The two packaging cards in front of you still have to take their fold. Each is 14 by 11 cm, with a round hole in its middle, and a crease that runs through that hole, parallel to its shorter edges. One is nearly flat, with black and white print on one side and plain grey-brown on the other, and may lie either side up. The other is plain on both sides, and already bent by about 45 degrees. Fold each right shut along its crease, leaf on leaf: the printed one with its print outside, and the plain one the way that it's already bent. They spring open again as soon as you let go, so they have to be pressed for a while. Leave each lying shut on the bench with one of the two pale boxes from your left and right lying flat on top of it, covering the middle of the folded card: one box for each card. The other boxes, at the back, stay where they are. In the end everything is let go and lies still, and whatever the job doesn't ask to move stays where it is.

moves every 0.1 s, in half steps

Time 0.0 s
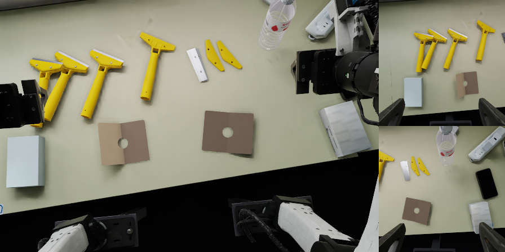C578 R556624306494588547599501511094 L422624289496588547600500508094

R513512496494524501500 L528514500504520501488
R526522490486550500500 L557526500506540501488
R545542482475588504500 L599546500512568498474
R558558474467616507500 L633546505521590495480
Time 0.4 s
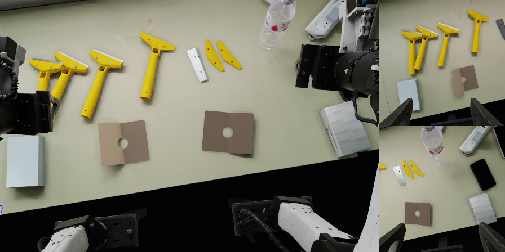C578 R560627306503590543599503487094 L431632288505589545599499490069

R568570463461634515500 L648548509525602492471
R573574454461644519500 L652546514530606490480
R574572448466648523500 L653548516528606486472
R577572442470652526500 L654548514529604484482
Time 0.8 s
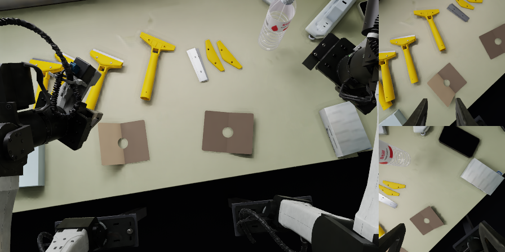C578 R570637304513597521569506428094 L452644288532586540582497442031

R573572442475650531500 L654548512527600482475
R567574445479648535500 L654554512523598479483
R558576448488646541500 L652564510519594479482
R551578455496644544500 L648566507518590476490
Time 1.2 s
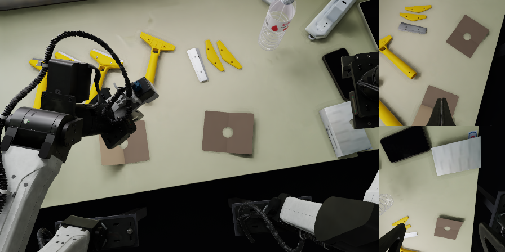C578 R584649297506600505501505400094 L474656288553581524545496411001

R552580463506642541500 L647568503516584476500
R554580474515642539500 L645570503514580476500
R562588479523640534500 L639576500511570477500
R567590483530640529500 L636582497509560477500
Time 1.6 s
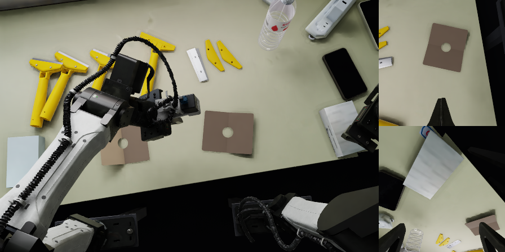C578 R595665289492599510433502426094 L495671289563577502509496400000

R573594486532622519500 L619582499509542479500
R578592493533602509500 L605582499507528481500
R564578503526564502500 L575572499506516485500
R551566509518534499500 L553562500504508486500
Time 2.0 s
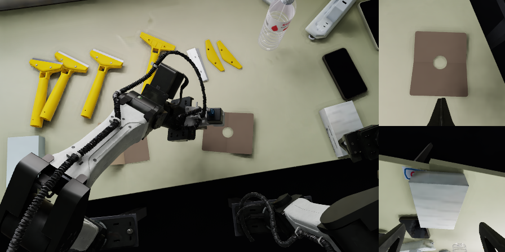C578 R605681284495597524406504466094 L509686289566575495494499400000

R532540515512516498500 L532534501502504488500
R513524510506508501500 L522514499499502490500
R502508502504506503500 L517500494497502492500
R496504497501504506500 L514500488495502493500
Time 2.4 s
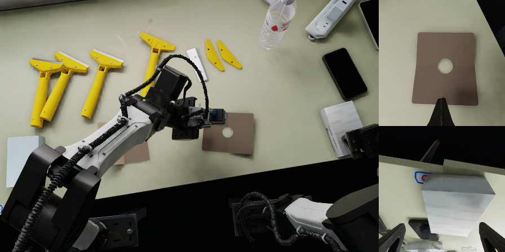C578 R609685286499596528405508469094 L511689291568573498494503400000

R491506495499504508500 L511504483493504495500
R489506492499504508500 L511504481491504495500
R489506492499504508500 L509504483490504497500
R489506492497502508500 L506504487492502497500
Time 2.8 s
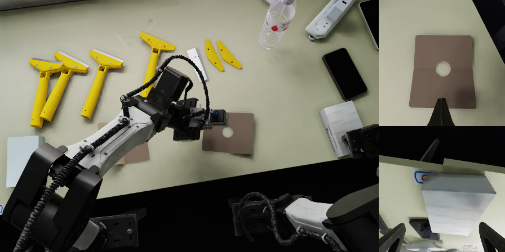C578 R609685286499596529405508471094 L512689290569572496493501400000

R489506494497502506500 L503504490
R489504494 L501502494
R491502495
R493500495
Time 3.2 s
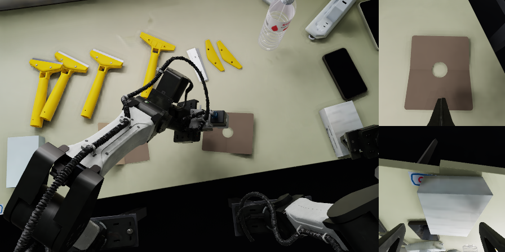C578 R609685286497596529404506472094 L512689289570571494493499400000

R494500497
hold
hold
hold
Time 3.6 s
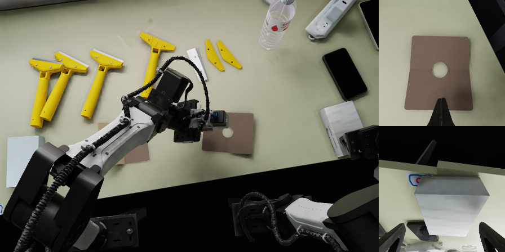C578 R608685285496596528404505472094 L512689289570571494493499400000

hold
R494500501 L499516506
R488500502500498502500 L499532508500502500500
R490506503497500504500 L497540508
R492510503497500504500 L497536506
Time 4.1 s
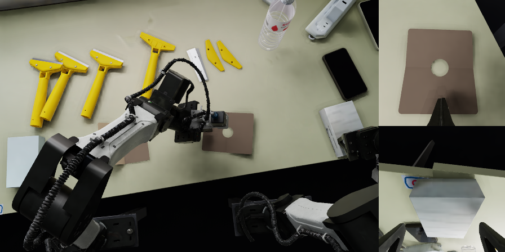C578 R607686285495596527404503472094 L512695289569572493493497400000

R492520501495498507500 L497520508
R490530499492498511500 L499510510507502497500
R490536499490498511500 L497508510507502497500
R490532499492498511500 L495510507506502499500
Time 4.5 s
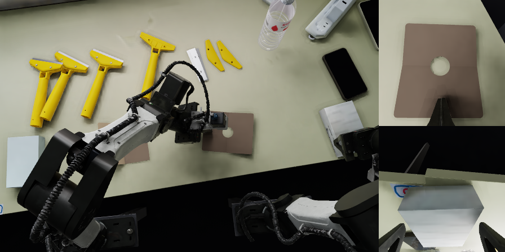C578 R606691284490597524404497472094 L512697289569572493493497400000

R496528501498498502500 L489516506
R501530506503498494500 L487522506
R507524509505498493500 L485522506
R512516514505498491500 L485522504
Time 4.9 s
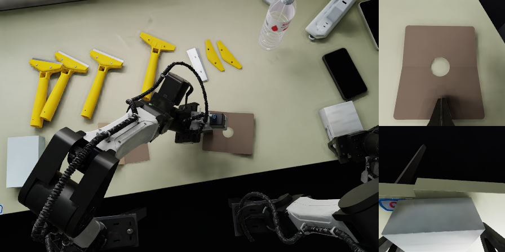C578 R604695283489597522404495472094 L513697289571570493492499400000

R514508514505498493500 L485522504
R512506514505498493500 L485522504
R510504512503498494500 L485522504501500506500
R510504512503498494500 L484522502501500506500
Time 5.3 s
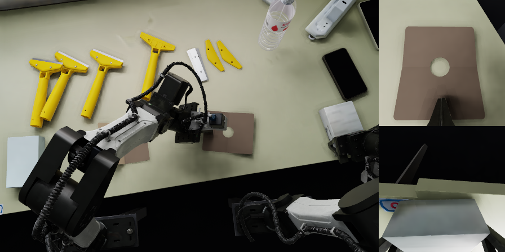C578 R605695283490597523404496472094 L513697289572569493491499400000

R510504512 L486522502501498508500
R510504512 L486520502501498508500
R509502509 L486520502501496510500
R505502507 L486520502501496510500
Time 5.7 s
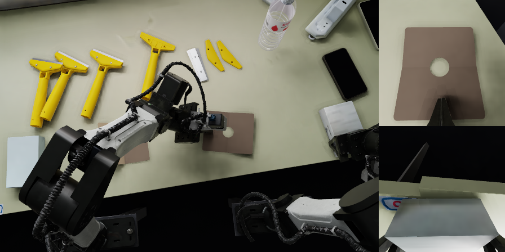C578 R605696284491597524404498471094 L513697289572569492490499400000

R504500503 L486520502501496510500
L486520502501496510500
L486520502501496510500
L486520502501496510500
L486520502501496510500
R500500500500500502491 L486520502501496510500
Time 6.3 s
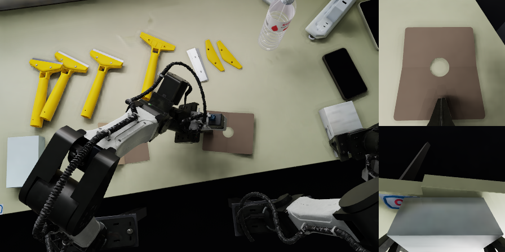C578 R606696285492597525404499471092 L513697289572569492490499400000

R500500500500500502491 L485520504501496510500
R500500500500500500482 L486520502501496510500
R500498500500500500482 L486520502501496510500
R502496500500500500488 L486520502501496510500
